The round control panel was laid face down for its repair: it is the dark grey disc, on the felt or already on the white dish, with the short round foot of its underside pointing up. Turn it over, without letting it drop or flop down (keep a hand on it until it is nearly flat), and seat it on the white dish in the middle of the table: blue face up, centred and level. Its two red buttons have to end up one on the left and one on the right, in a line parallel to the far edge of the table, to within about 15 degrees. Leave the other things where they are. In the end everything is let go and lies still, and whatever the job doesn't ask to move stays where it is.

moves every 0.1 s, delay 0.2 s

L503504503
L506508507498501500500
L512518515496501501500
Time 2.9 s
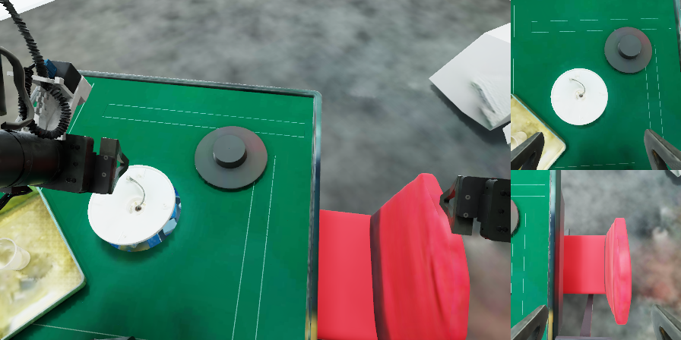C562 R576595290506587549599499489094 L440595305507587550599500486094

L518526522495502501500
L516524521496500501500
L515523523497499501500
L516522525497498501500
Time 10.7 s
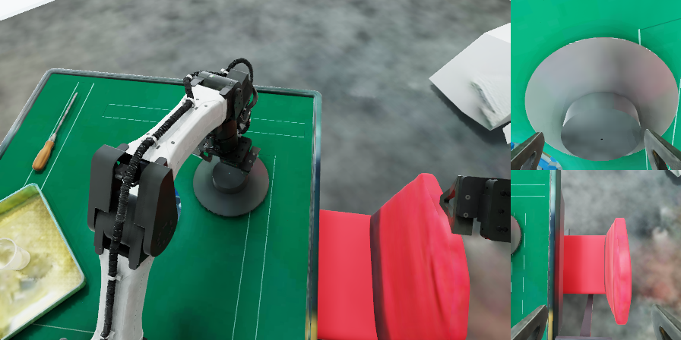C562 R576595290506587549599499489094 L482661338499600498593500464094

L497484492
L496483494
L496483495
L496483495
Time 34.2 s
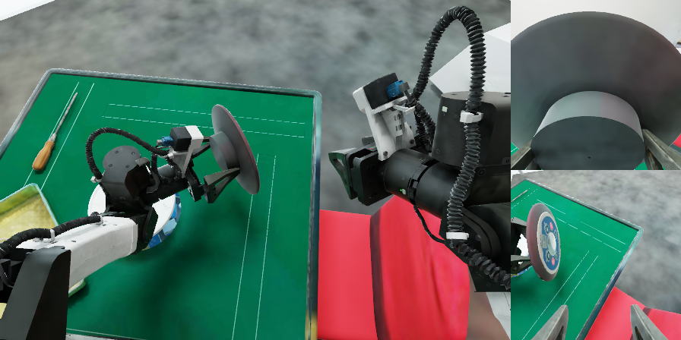C562 R533595312464562570589502545057 L485628329585508552552491415087

R489500507503495501500 L499471499510502498490
R491501506503495501500 L499470499511502498490
R493501505502496501500 L499469499511502498490
R493501505502496501500 L499469499512502498490
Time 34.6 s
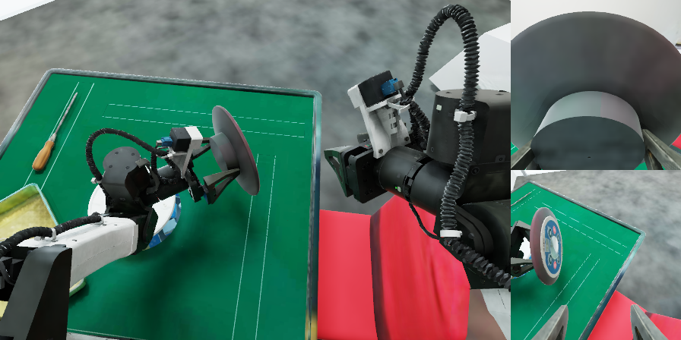C562 R532595313463561570589501546057 L485628328585508551552490415087

R494502504502496500500 L499469499512502498490
R494502504502496500500 L499469499512502498490
R494502504502496500500 L499468499512502498490
R494502504502496501500 L499468499512502498490
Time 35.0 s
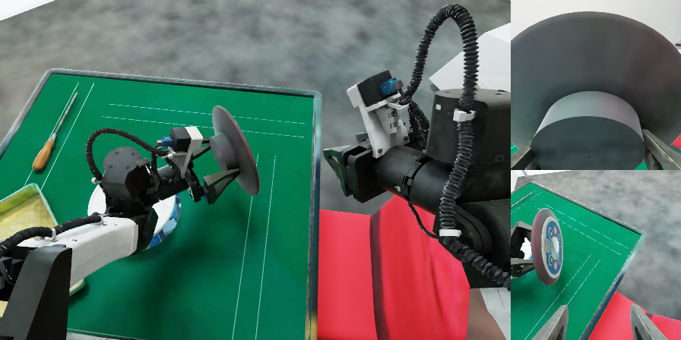C562 R532595313462560570589501546057 L485628328585508551552490415087

R494502504502497501500 L499469500511502498490
R495501504501497500500 L499469500511502498490
R496500504 L499469500511501498490
R496500503 L500469501511501498490
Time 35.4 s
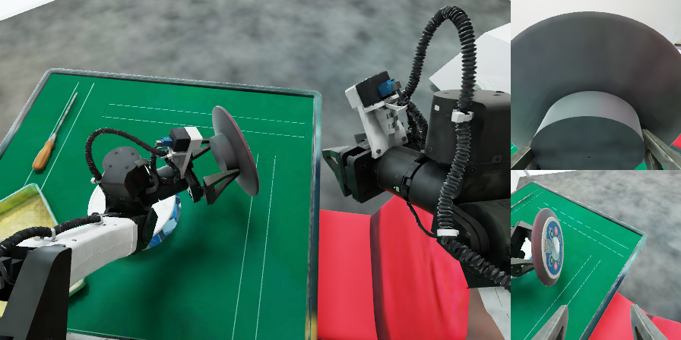C562 R531595313461560570588501547057 L485628328586508551551490415087

R496498502 L500469501511501498490
R496497502502498501500 L500469501511501498490
R496497502 L500469501512501498490
R496497502 L500469501512501498490
R496497502 L500470501511501498490
R496497502 L500470501511501498490
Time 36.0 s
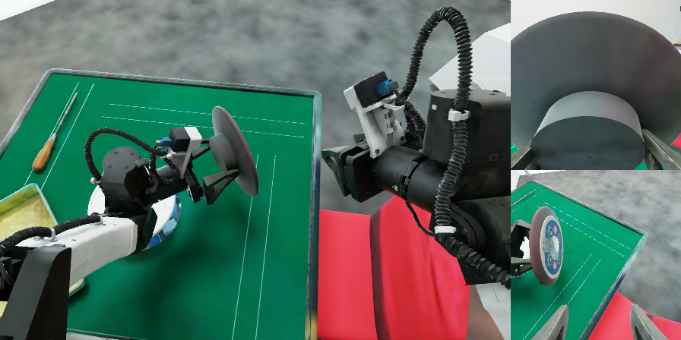C562 R531596313461561570588501548057 L485628328586508551551490415087

R496498502 L500471501511501498490
R497499501 L500470501511501498490
L500470501511501498490
L500471501511501498490
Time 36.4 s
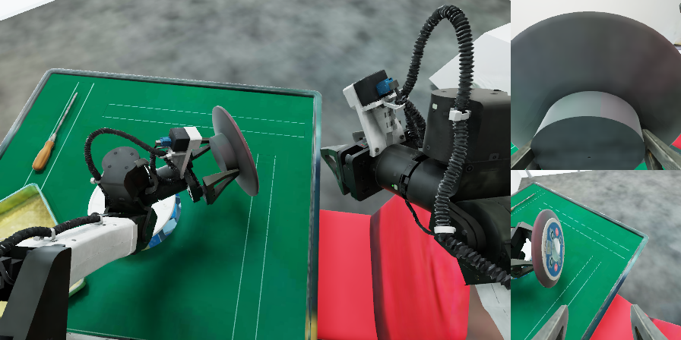C562 R531595314460559570587501549057 L485628328586508551551490415087

L499471501511501498490
L500471501511501498490
L499471501511501498490
L499471501511500498490
L499472501511500499490
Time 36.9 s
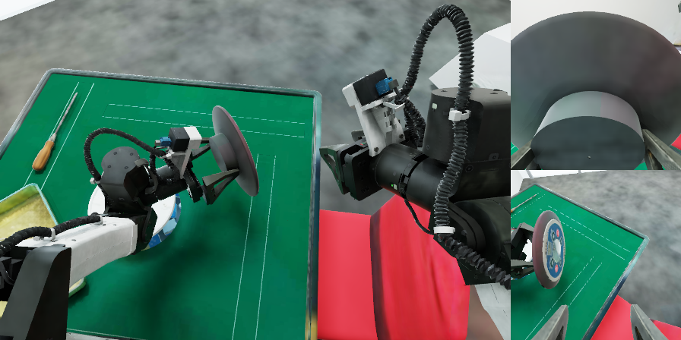C562 R530595314460559570587501549057 L485628328586507550551490414087

L500472501511500499490
L500472501511500499490
L499472501511500499490
L499473501511500499490
L500473501511500499490
L500473501511500499490
L499473502511500499490
L499473502511500499490
L500473501511500499490
L500473501511500499490
L500500500500500500490
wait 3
L500498500
L500498500
L500491501504500500490
L500477501509500499490
L499470502512500499490
L500470502512500499490
L500471502511500499490
L500471502511500499490
L500472502511500499490
L500473502511500499490
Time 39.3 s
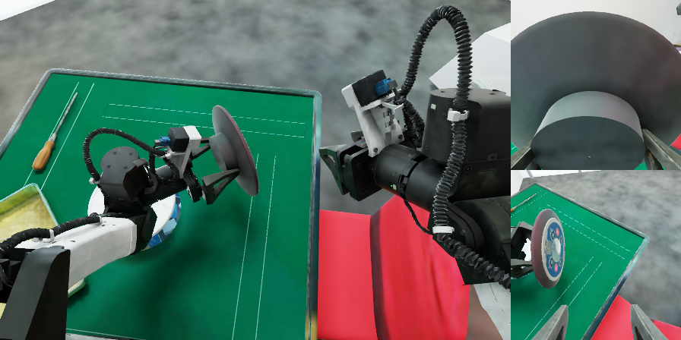C562 R530595314460559570587501549057 L485627328586507550551490414087

L500473502511500499490
L500473502511500499490
L500473502511500499490
L500473502511500499490
L500475502510500499490
L500482502507500499490
L500491502504500499490
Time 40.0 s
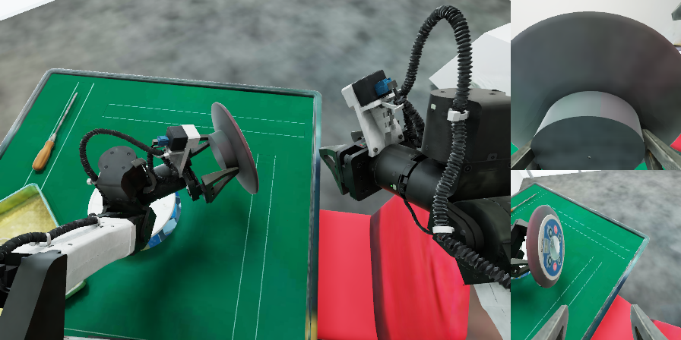C562 R530595314460559570587501549057 L485623328586503551551495414087

L500498501
hold
hold
L500502501
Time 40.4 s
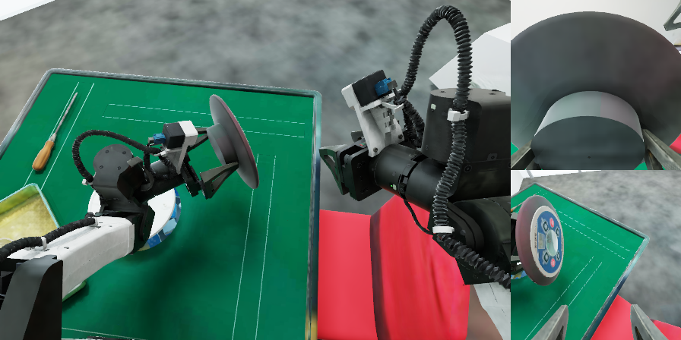C562 R530595314460559570587501549057 L485620328586501551551499414087

L499502501
L500503501
L500503501
L499503501
L499503501
L499503501
R494501498 L499503502496500499490
R488501497 L499503502494500498490
R476502494 L499503502489500496490
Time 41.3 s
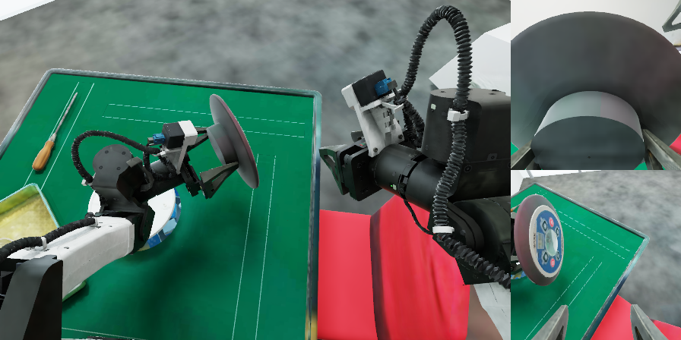C562 R529596313458559569586501551057 L485620328586500550550498414087

R470501493501504500500 L500503502486500494490
R477499494502506500500 L500503502486500494490
R478496495503508501500 L499503502485500494490
R478493496504510501500 L499503502485500493490
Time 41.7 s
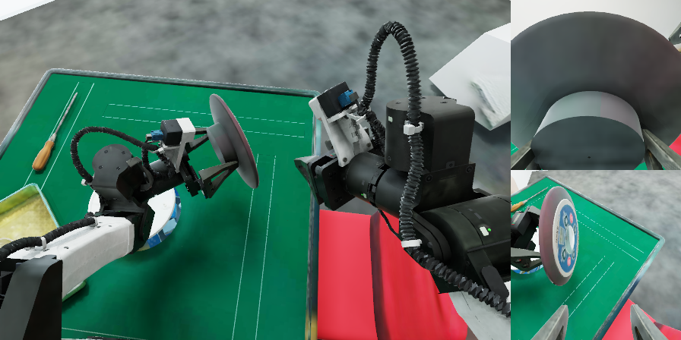C562 R517599310455561565583501556057 L485619328587500550550489414087

R474492495504510501500 L500504502484500493490
R473495500504509502500 L499504502482500492490
R478500507503511502500 L499504502480500491490
R489502511502511501500 L500504502484500493490
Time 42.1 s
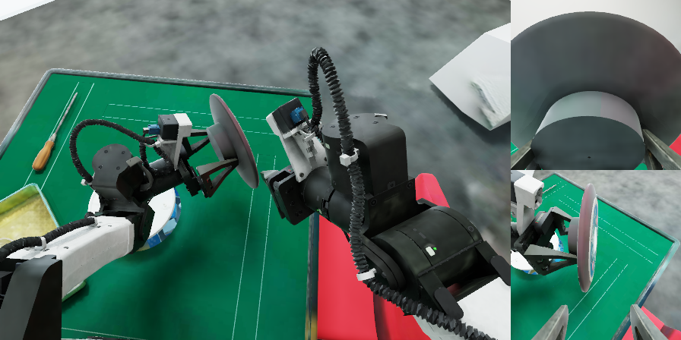C562 R505600306455561566582499557057 L485619328587500550548475416087

R494507517501510501500 L500504502484499493490
R499506521502510501500 L499504502485499494490
R498505521503508502500 L499504502485499494490
R499502516502507502500 L500504502489499496490
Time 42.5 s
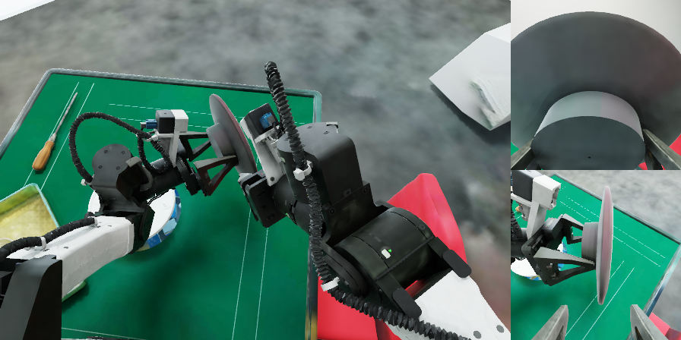C562 R500603308458561567584499554057 L485619328587500550546460420087

R500501514502506502500 L499504502491499497490
R501499513502506502500 L499504502492499498490
R501500514503506502500 L500504502493499498490
R501500513502506502500 L499504502494499498490
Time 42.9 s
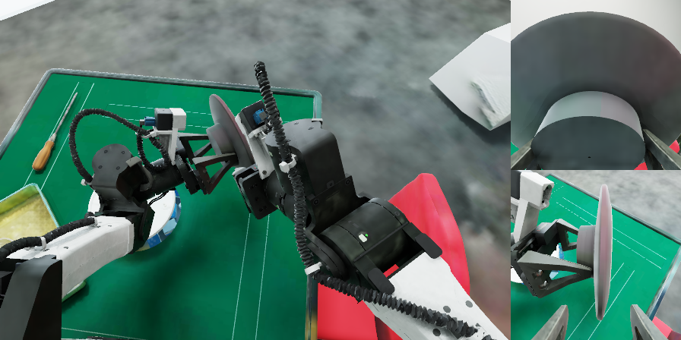C562 R498606311459561568585499553057 L485619328587500550544453424087

R501500513502505502500 L499504502494499499490
R501501512502505502500 L499504502495499499490
R501501513502505501500 L500504502496499500490
R503499510502505501500 L500504502497499500490
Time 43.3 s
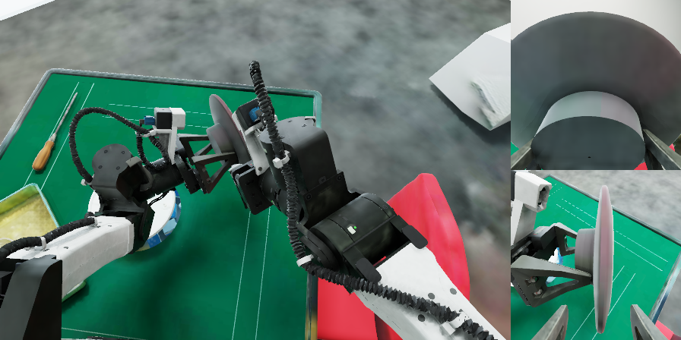C562 R496607314459561568585499553057 L485619328587500550543450425087

R504498508501505501500 L499504502
R505496506501505501500 L499504502
R505495506502505501500 L499504502
R505495506502505501500 L500504502
